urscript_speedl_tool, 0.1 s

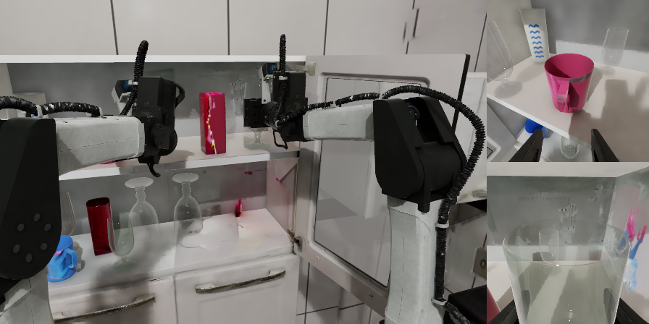R 39 128 853, -30 1 95, 95 0 30, 70. L -258 170 672, -65 20 74, 75 0 66, 46. Camera 528, 0 31 95, 100 0 0

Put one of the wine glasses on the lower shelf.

speedl(in_tool([-0.048, 0.006, -0.081, -0.18, -0.20, -0.02]), a=5) # right
rq_move(176) # right
speedl(in_tool([0.000, 0.000, 0.000, 0.00, 0.00, 0.00]), a=5) # left
rq_move(130) # left
